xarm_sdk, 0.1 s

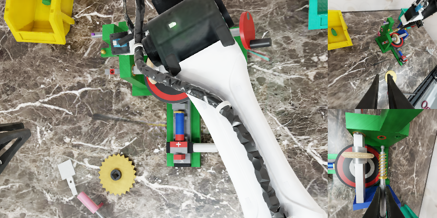R 453 -35 117, 19 32 -93, 97 8 22, 12. L 295 216 202, 50 -51 -71, -47 -84 27, 18. Camera 299 -189 692, 7 32 -95, 3 -95 -32
right.set_servo_cartesian([452.9, -34.9, 116.9, 166.4, -17.2, 98.5])
right.set_gripper_position(107)
left.set_servo_cartesian([294.6, 216.3, 201.6, 158.8, -40.8, -14.9])
left.set_gripper_position(165)

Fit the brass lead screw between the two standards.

right.set_servo_cartesian([451.1, -31.1, 122.3, 164.6, -18.3, 99.5])
right.set_gripper_position(0)
left.set_servo_cartesian([294.5, 216.2, 201.6, 158.8, -40.7, -14.8])
left.set_gripper_position(161)
